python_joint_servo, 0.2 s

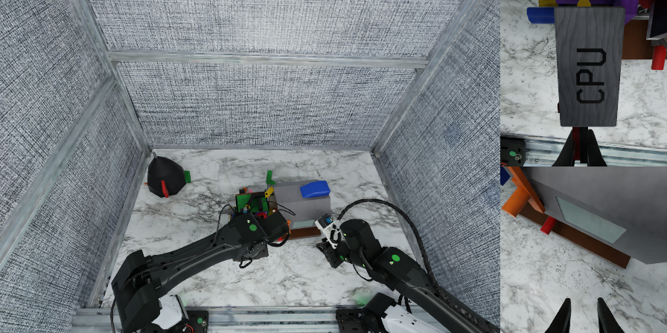R joints 35 48 36 -39 -1 0, 203 -162 133, 51 36 -78, 58 -82 -1, 26. L joints -58 87 73 -70 -12 -65, 177 80 149, 23 1 -97, 12 -99 2, 11. Camera -92 98 900, 63 -3 -78, -1 -100 3
right.servo_j([0.604, 0.834, 0.624, -0.679, -0.018, -0.005])
right.gripper.move(0.026)
left.servo_j([-1.016, 1.512, 1.282, -1.229, -0.210, -1.141])
left.gripper.move(0.011)

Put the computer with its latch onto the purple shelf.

left.servo_j([-0.983, 1.529, 1.291, -1.213, -0.201, -1.095])
left.gripper.move(0.000)
